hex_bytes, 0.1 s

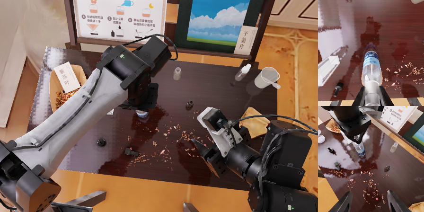R 105 553 75, -50 67 54, 74 2 67, 55. L -53 645 172, 2 100 0, 99 -2 -13, 20. Camera 760, 0 97 25, 100 0 0

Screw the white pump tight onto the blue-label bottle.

80080080080080080063E7FF8007FA8008008DBD70
